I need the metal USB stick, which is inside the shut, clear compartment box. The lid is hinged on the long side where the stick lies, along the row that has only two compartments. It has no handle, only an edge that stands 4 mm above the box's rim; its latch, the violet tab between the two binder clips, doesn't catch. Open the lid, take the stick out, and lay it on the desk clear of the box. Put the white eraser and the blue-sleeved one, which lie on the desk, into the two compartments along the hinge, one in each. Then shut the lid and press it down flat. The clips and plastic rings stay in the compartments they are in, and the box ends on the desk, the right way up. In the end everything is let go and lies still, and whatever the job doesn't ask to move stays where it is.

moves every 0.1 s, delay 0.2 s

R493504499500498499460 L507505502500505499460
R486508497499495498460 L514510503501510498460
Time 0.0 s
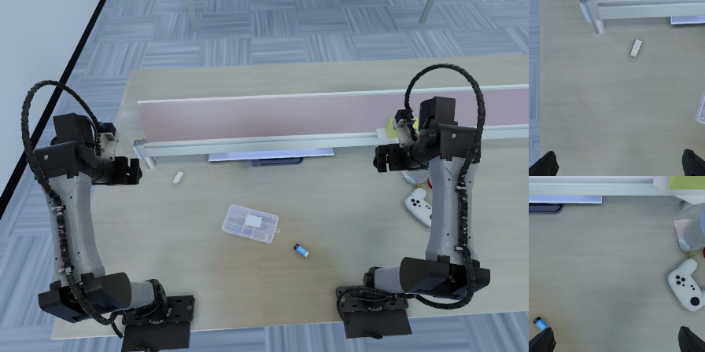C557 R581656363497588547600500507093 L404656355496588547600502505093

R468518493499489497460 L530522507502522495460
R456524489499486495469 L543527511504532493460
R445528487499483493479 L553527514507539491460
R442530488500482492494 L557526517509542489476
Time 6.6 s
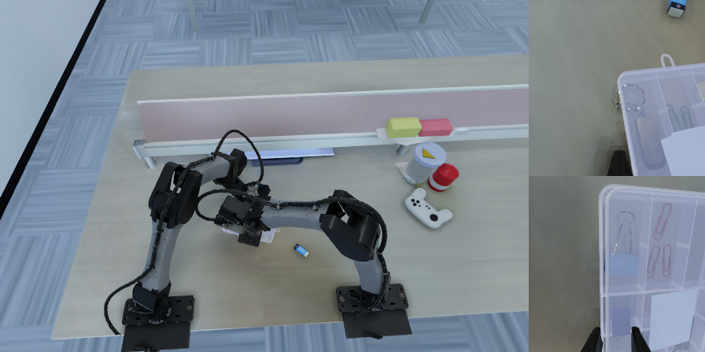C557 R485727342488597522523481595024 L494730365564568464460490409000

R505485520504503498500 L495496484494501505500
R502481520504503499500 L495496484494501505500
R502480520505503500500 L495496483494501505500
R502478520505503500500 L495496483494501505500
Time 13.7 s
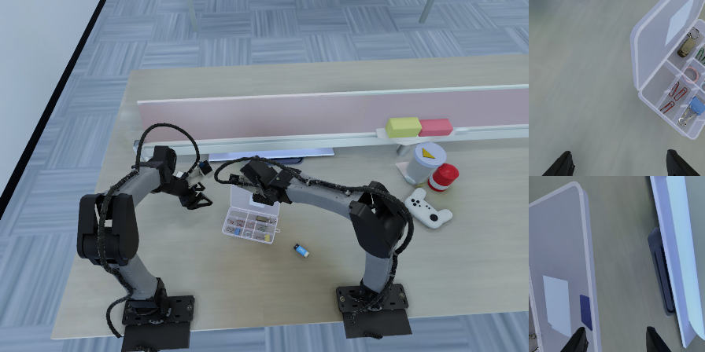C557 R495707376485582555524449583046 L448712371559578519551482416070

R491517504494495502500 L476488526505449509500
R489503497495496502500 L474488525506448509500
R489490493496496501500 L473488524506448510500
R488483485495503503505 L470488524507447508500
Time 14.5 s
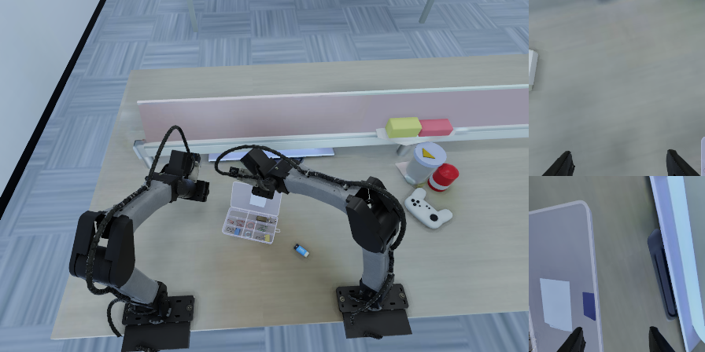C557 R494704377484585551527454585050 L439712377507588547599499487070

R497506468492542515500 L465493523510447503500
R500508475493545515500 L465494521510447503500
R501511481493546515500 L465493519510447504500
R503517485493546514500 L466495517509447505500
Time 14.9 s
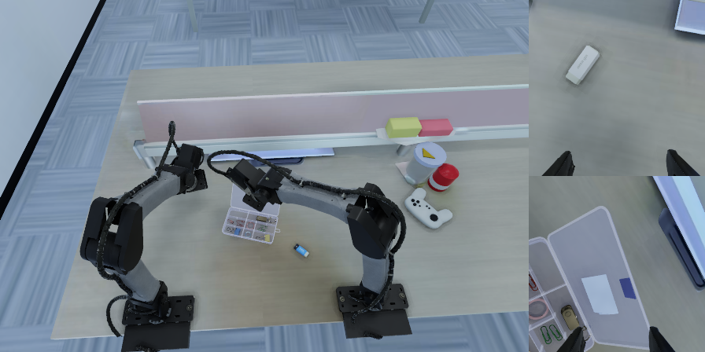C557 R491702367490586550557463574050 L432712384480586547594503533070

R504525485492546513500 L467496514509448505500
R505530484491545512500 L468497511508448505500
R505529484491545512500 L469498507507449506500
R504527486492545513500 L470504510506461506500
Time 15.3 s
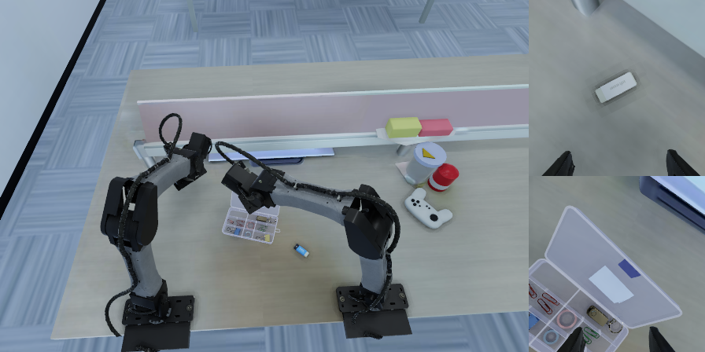C557 R491703363498587549587478544050 L425713391458583536568503573070

R504526486492544513500 L470510513504474506500
R503529485492541512500 L472513513503484506500
R502532484491538511500 L478513518503490505500
R501538485492526507500 L485505514503494505500
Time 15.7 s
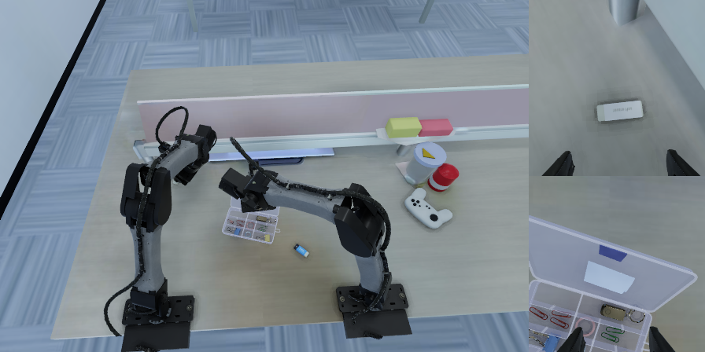C557 R492707362505590544600493504050 L421718397447582523541501591070

R501543487493516503500 L489498509504496505500
R501537489494508500500 L490493504504497505500
R501531490494504498500 L489492502504497505500
R500523491495502498500 L490492502504497505500
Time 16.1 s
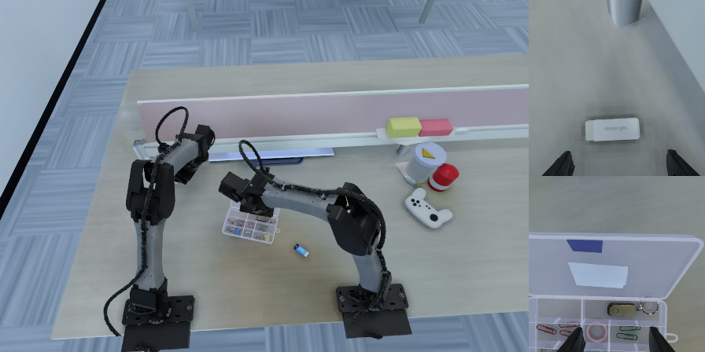C557 R493713360507592540598502479050 L419722401446582520537502593070

R501520491495502498500 L490492502504497504500
R502520490495501497500 L490492502504497504500
R503520490495501497500 L490492502504497504500
R503520490495500496500 L490492502504497504500
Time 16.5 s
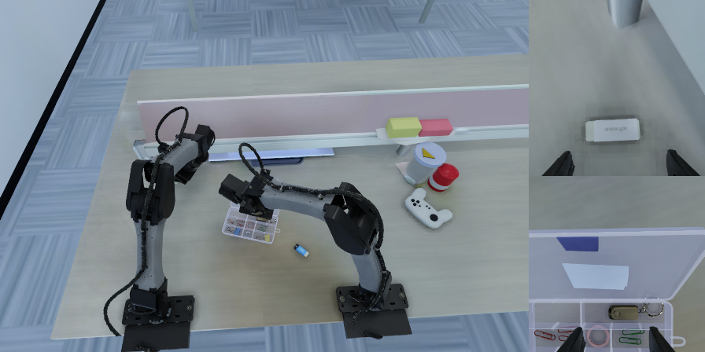C557 R492715361506592540597503477050 L419722401446582520537502593070

R503520490494500496500 L490492502504497504500
R503519490494500496500 L491493502503497504500
R503519490494500496500 L493494501503498503500
R503519490495500496500 L496495501
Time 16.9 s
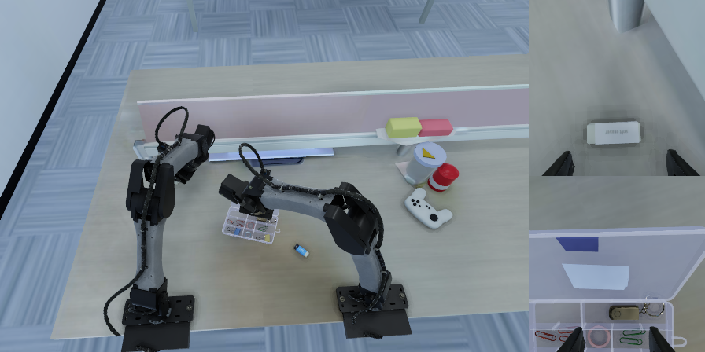C557 R492715361506592540597504477050 L418721401444580520536502593070

R503519490495500496500 L498496501
R503519490495500496500 L498497500
R503519490495500496500 L498497500
R503519490495500496500 L498497500
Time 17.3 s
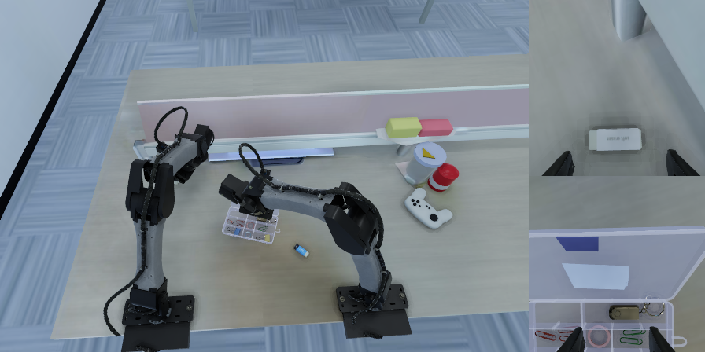C557 R492715361506592540597504477050 L417721401442579520535502594070

R503518490495500496500 L498497499
R503513492496500497500 L498497499
R502506495 L498497499
R502501497 L499497499
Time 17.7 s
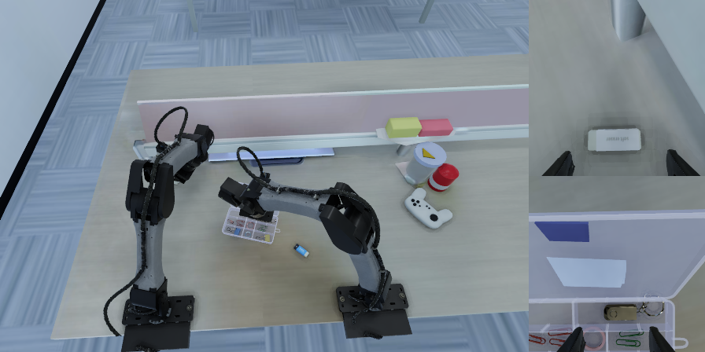C557 R493719359509593537597500477050 L417721401442579520535502594070

R502501498 L499496499
R502501498 L499496500
R502501498 L499496500
R502501498 L499496500
R502501498 L499496500
R502501498 L499496500
R501501499 L499496500
L499496500
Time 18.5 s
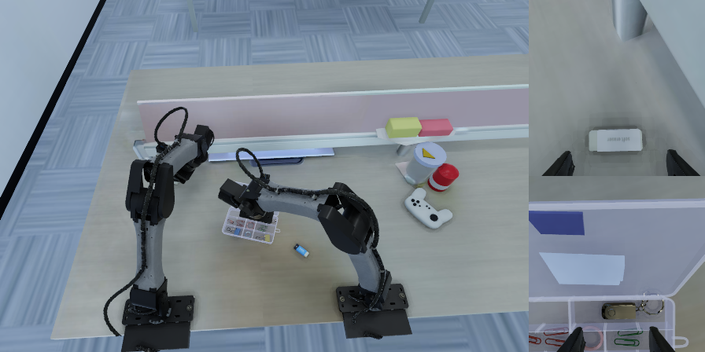C557 R493720358509593536597500476050 L417721401442579520535502594070

L499496500
L500496500
L500496501
L501495501
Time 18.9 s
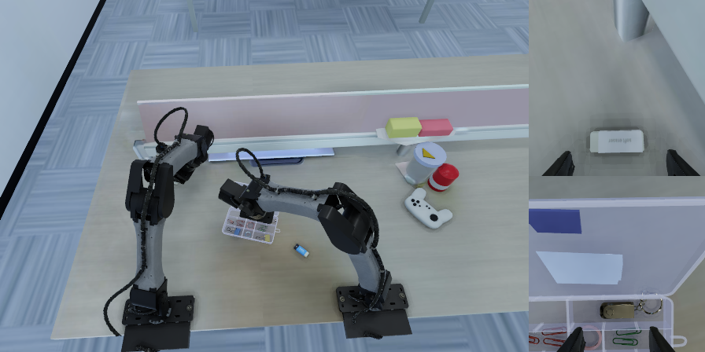C557 R493720358510593536597499476050 L416721401442579520535502594070

L501495501
L501495501
L501495501
R500508501 L497506501
R501516503500499501500 L494516500501499500500
R501524503 L494526500
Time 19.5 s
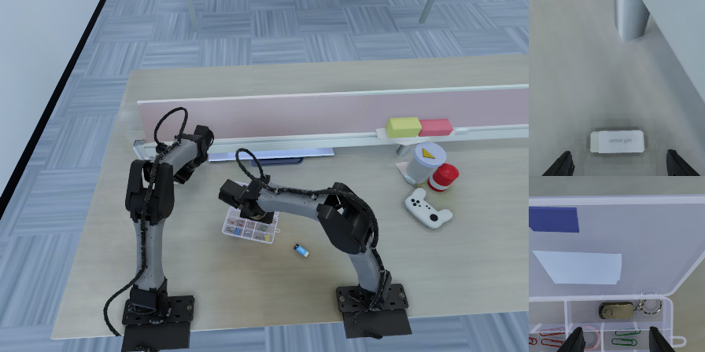C557 R493720358510593535597498476050 L416721401442579520535502594070

R501528503 L496531502
R498525503 L500530503
R497522504 L501531502
R497517505 L501533500497501500500
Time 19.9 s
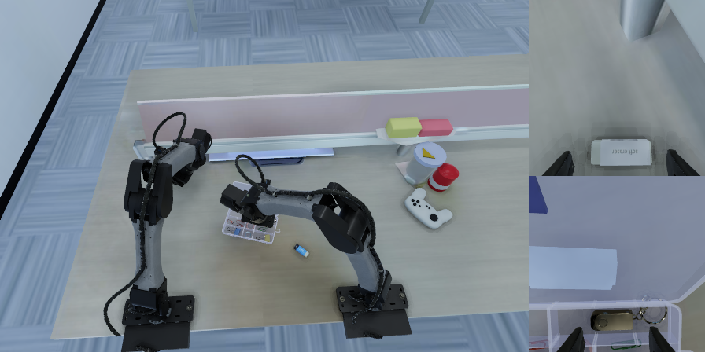C557 R494727357511593534597497477050 L415725401442578521534499594070

R498515504 L501534498496501500500
R500516502 L500529498496501500474
R502518501 L500524497496501500474
R503518500499499499477 L500521497496500500486
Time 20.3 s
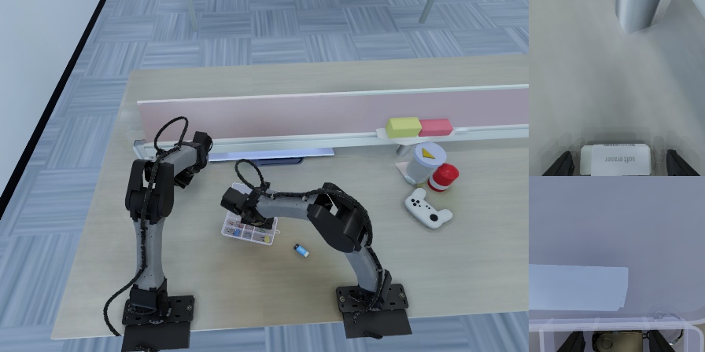C557 R493731358509593536597500476050 L415729401442578523534498594064

R503517500499499499477 L500520496495500500493
R503516498498499499488 L500520496495501500493
R504516500498499499493 L500520496495501500493
R503516498498499499493 L500520496495501500490
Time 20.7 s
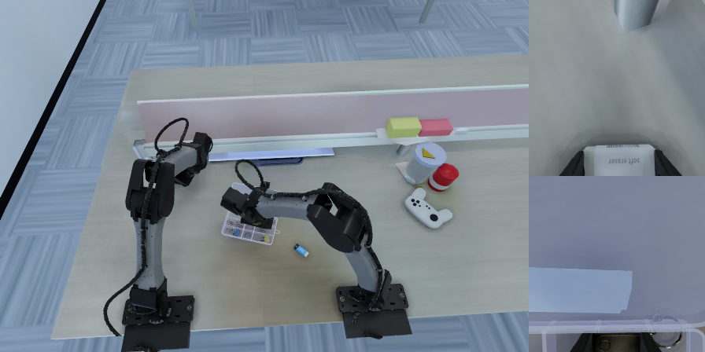C557 R493731359509593537597500476035 L415729402442578523534497594051

R503515498498499499493 L500520496495500500504
R503516498 L500520496495500500500
R504516498 L501520496495500500500
R504515498 L501520496495501500490
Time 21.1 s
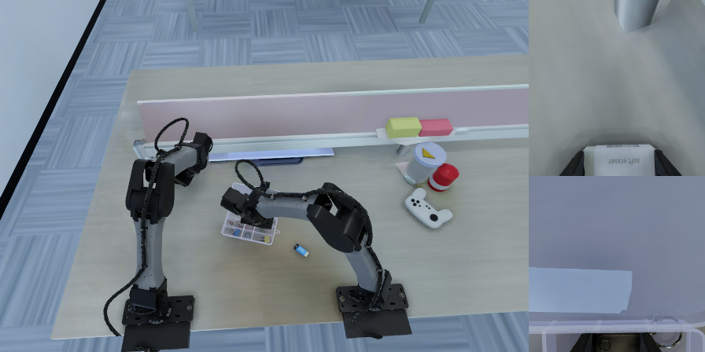C557 R493731359509593537597500476035 L415729402442578523534497594051

R503515498 L501520496495501500490
R503515498 L502520496495501499504
R503515498 L502520496495501499500
R504515498 L502520496495501499500
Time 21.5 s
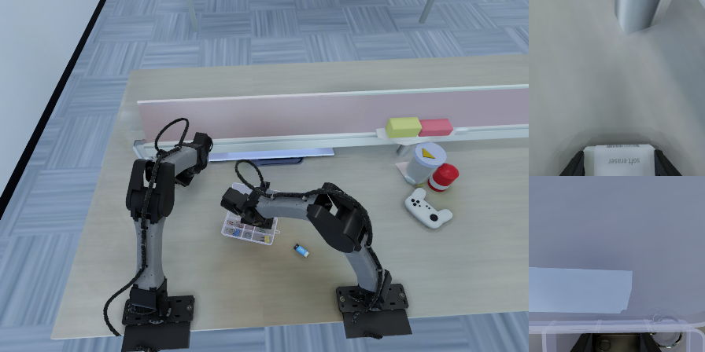C557 R493731359509593537597500476035 L414729402441577523533497594051

R504516498 L502520496495501499490
R504516498 L502520496495501499490
R504516498 L502519496495501499504
R504516498 L503520495495501498500
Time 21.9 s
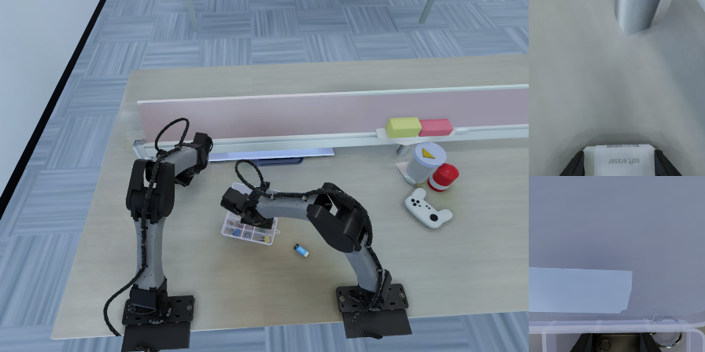C557 R493731359509593537597500476035 L414729402441577523533497594051

R503516498 L503519494495501498500
R503515498 L503519494495501497490
R503515498 L503519494495501497490
R503505499 L504519494495501497504
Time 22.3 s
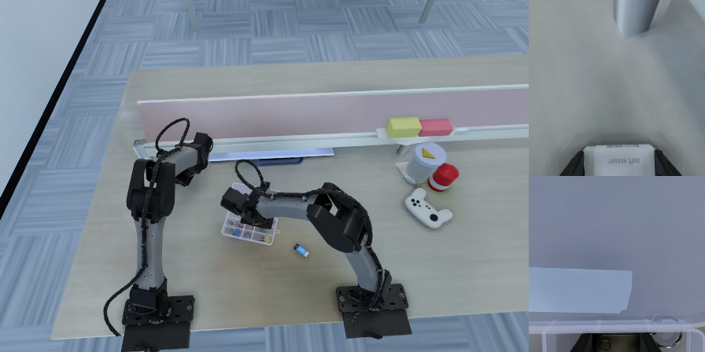C557 R493731359509593537597500476035 L414729402440576524533497594051

R502495499 L504519494495501497500
R501482500 L503519494495501497500
R500470501 L504519494495501497490
R500453499 L504519494495501497490
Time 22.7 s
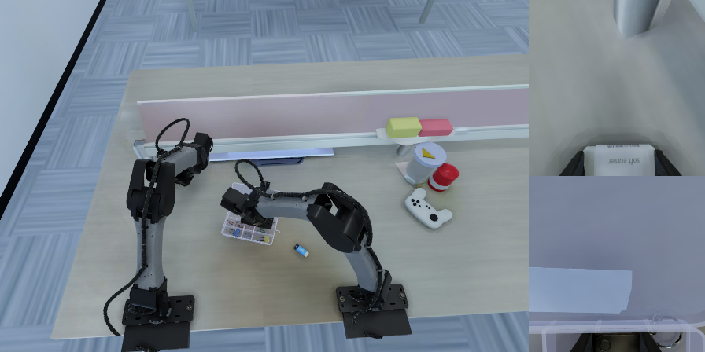C557 R493730358509593536597500477035 L414729402440576524533497594051

R502441496 L504519494495501497504
R503449473 L504519494495501497500
R502461453 L504519494495501497500
R501479434 L504519494495501497490
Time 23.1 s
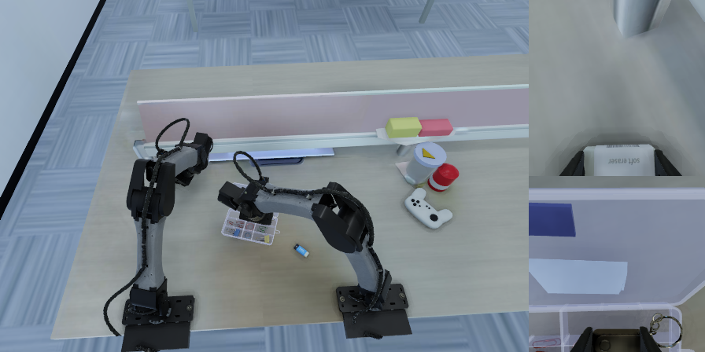C557 R493722358511593534597497477035 L414729402440576524533497594051

R503492428 L504519494495501497490
R506500438501503500490 L503519494495501497504
R506502450502505502490 L504519494495501497500
R505506472503505503490 L504519494495501497500
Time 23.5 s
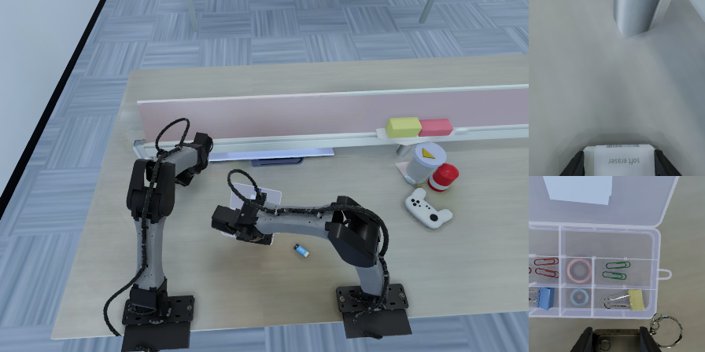C557 R492717336510594534598497482035 L414729402440576524533497594051

R504510488503505503490 L504519494495501497490
R501505500503504504490 L503519494495501497490
R499500505503503504490 L504519494495501497504
R498497505503502504490 L504519494495501497500
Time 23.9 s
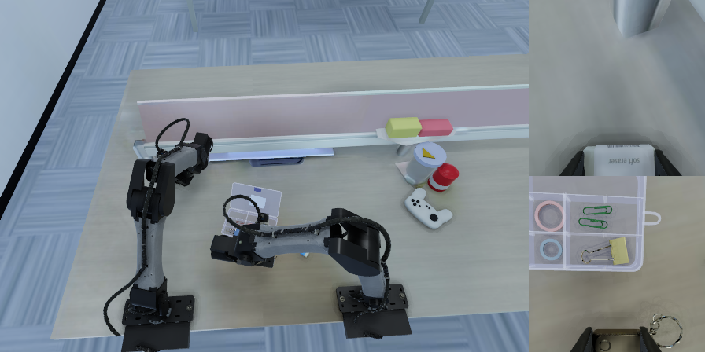C557 R494721325512594533598495481035 L414729402440576524533497594051

R499496505503501503490 L503519494495501497500
R501496505503501502490 L503519494495501497490
R502495505502501501490 L504519494495501497490
R502495505 L504519494495501497504
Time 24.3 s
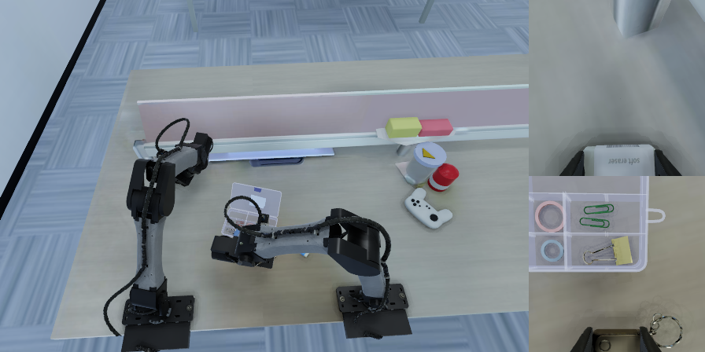C557 R493722325510594534598497478035 L414729402440576524533497594051

R502495504 L504519494495501497500
R502495504 L504519494495501497500
R502495504 L504519494495501497490
R502495504 L504519494495501497490
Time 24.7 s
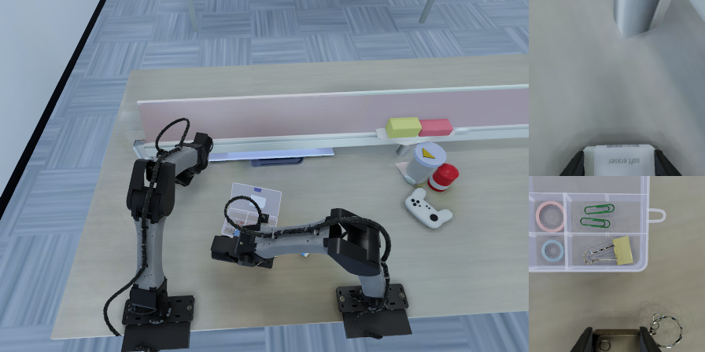C557 R493723325510594534598497478035 L414729402440576524533497594051

R502495504 L503519494495501497504
R502495504 L504519494495501497500
R502495504 L504519494495501497500
R502495504 L504519494495501497490
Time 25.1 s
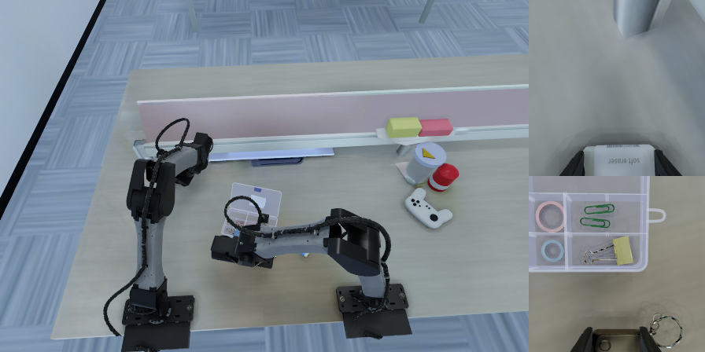C557 R493723325510594534598497478035 L414729402440576524533497594051

R502495504 L503519494495501497490
R502496503 L504519494495501497504
R501496502 L504519494495501497500
R501498501 L504519494495501497500
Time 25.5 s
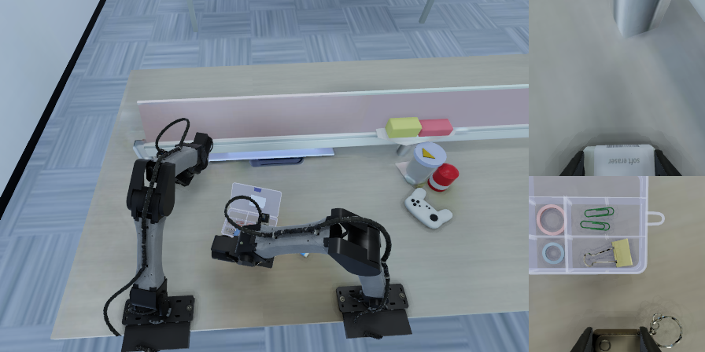C557 R493722325510593535598498478035 L414729402440576524533497594051

L504519494495501497490
L504519494495501497490
R499506494 L504519494495501497504
R497513488 L504519494495501497500
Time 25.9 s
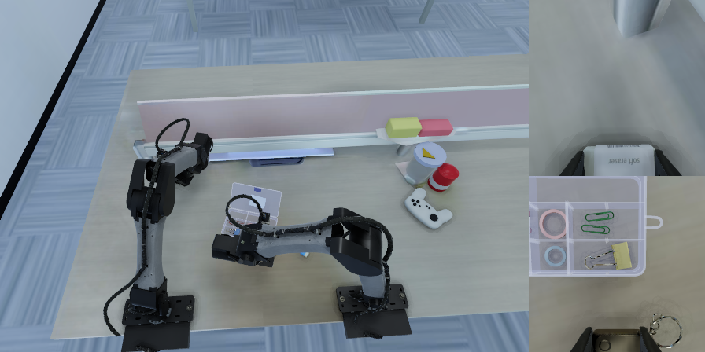C557 R493721326510593535597498478035 L414729402440576524533497594051

R495519483 L504519494495501497500
R492523481 L504519494495501497490
R493524484 L504519494495501497490
R495524489 L503519494495501497504
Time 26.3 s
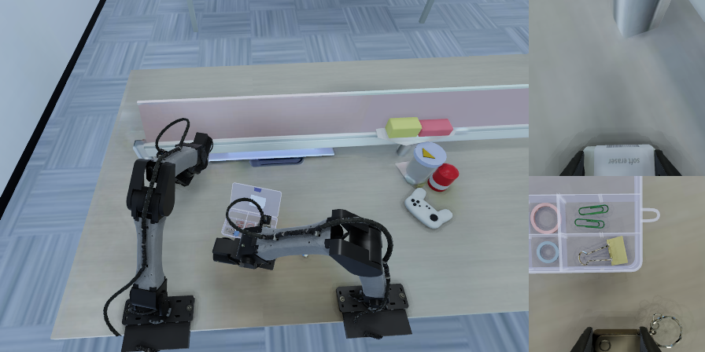C557 R494723324510593535597498477035 L414729402440576524533497594051

R497523494 L504519494495501497500
R497522495 L504519494495501497500
R497522495 L504519494495501497490
R498523495 L504519494495501497490
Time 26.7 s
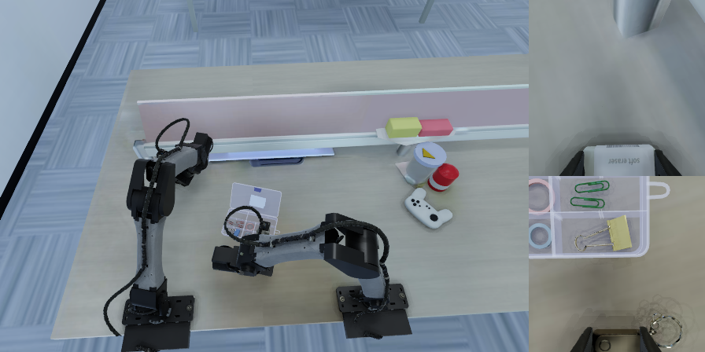C557 R493727321509593536597500477035 L414729402440576524533497594051

R498519495500499499516 L504519494495501497504
R498515495500499499516 L504519494495501497500
R498512495500499499511 L504519494494501497500
R498511495 L504519494495501497490
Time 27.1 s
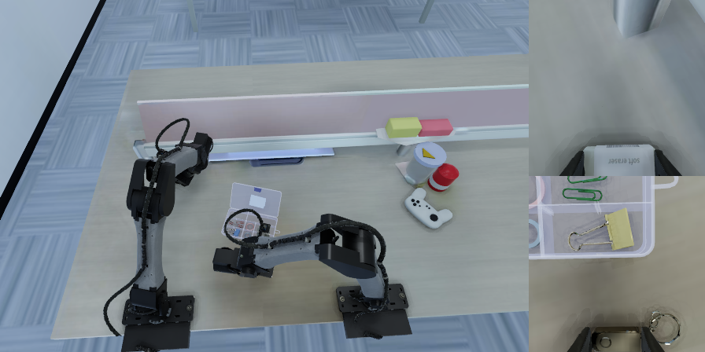C557 R493730321509593536597500476038 L414729402440576524533497594051

R499511495 L504519494495501497490
R499511495499498497500 L504519494494501497504
R500511495499498497500 L504519494495501497500
R500509496 L504519494495501497500
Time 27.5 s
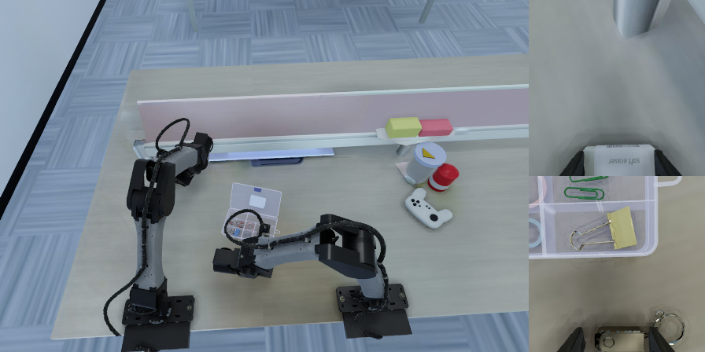C557 R492731321508593536597501476049 L414729402439576524533497594051

R499498496 L504519493494501497490
R498488496 L504519493494501497490
R497475497 L504519493495501497504
R495463497 L504519493495501497500
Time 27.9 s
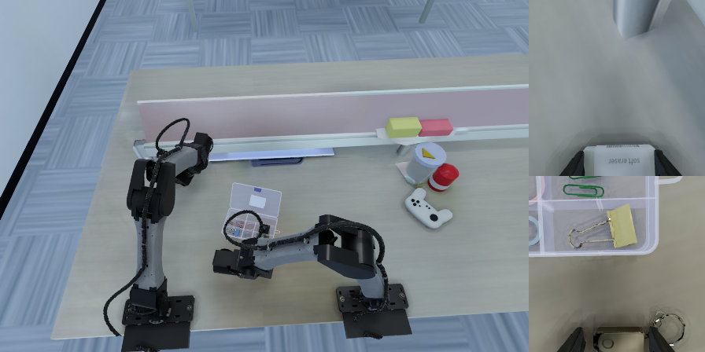C557 R492731321509593536597500476049 L414729402439576524533497594051

R502451497499500500500 L504519493494501497500
R511442498499501500500 L504519493494501497490
R535456504499510499521 L504519493495501497490
R555474510499519499521 L504519493495501497504
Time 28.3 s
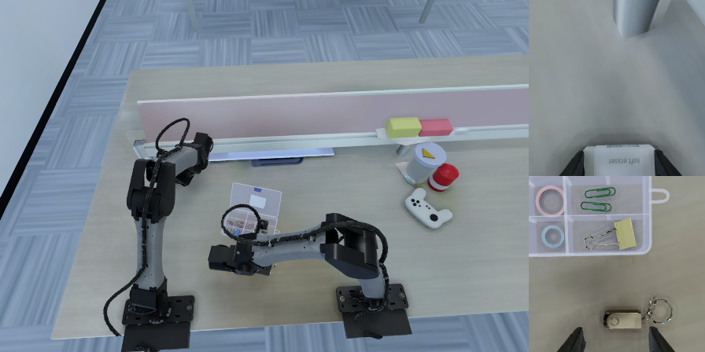C557 R491722321509593536597500476049 L414729402439576524533497594051

R571493514498525497511 L504519493494501497500
R577502516498528497500 L504519493494501497500
R565506513498526499500 L504519493494501497490
R555508510499524501500 L504519493495501497490
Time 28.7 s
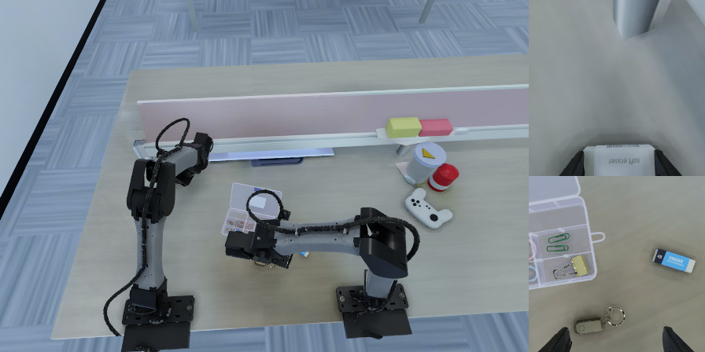C557 R508713326515593535591500460070 L414729402439576524533497594051

R533515505499515501500 L504519493495501497504
R515522501499508502500 L504519493495501497500
R500517500499503503500 L504519493494501497500
R495510500499501503500 L504519493494501497490
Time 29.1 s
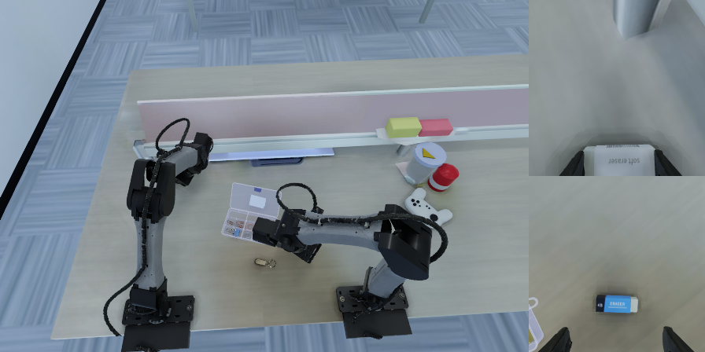C557 R526716330525592530580498440070 L414729402439576524533497594051

R493505500499501503500 L504519493495501497490
R496504499 L504519493495501497504
R498504498 L504519493494501497500
R499504497 L504519493494501497500
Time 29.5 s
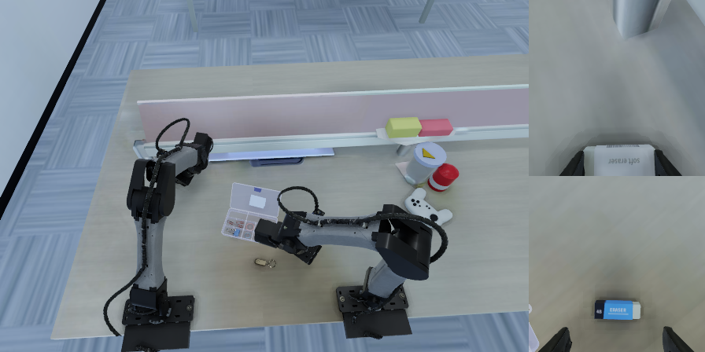C557 R526719331523592531579500439070 L414729402439576524533497594051

R499503497 L504519493495501497490
R500503497 L504519493495501497490
R500503497 L504519493494501497504
R500503497 L504519493494501497500
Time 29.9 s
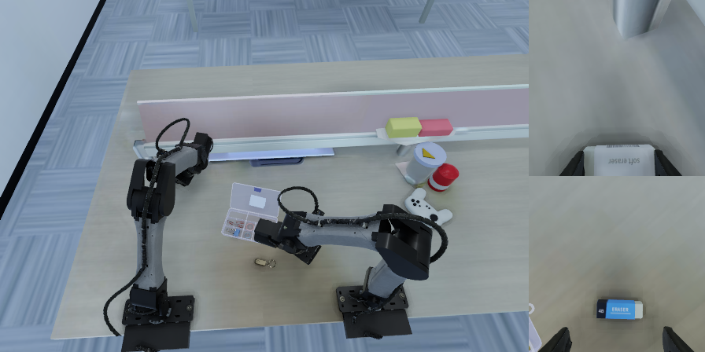C557 R525719331523592531579501439070 L414729402439576524533497594051

R500503497 L504519493495501497500
R500503497 L504519493495501497490
R499503497 L504519493494501497490
R500503498 L504519493494501497504
